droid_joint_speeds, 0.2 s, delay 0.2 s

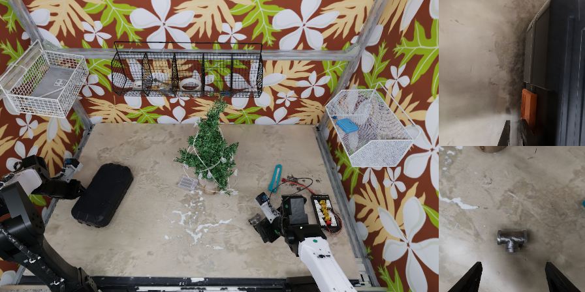R joints 4 55 26 -28 -18 -26, 233 -234 62, 48 34 -81, 58 -81 0, 71. L joints 33 107 70 -41 24 37, 357 447 46, 38 -24 -89, -19 -97 18, 9. Camera -104 -75 877, 64 0 -77, 0 -100 0

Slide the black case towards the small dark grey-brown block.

[0.26, 0.54, -0.07, 0.67, 0.12, 0.20, 0.23, -0.08, -0.31, -0.48, 0.13, 0.22, -0.34, 0.91]
